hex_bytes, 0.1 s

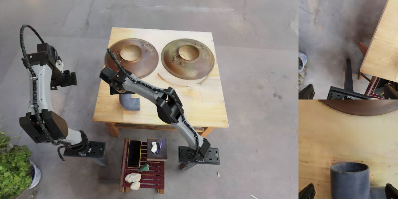R -135 861 518, -2 92 40, 100 -1 7, 92. L -398 732 463, -5 98 19, 97 0 26, 92. Camera 1437, 1 88 47, 100 -1 0

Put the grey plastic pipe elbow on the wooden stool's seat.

7D080384C800800800000800800800800800800014
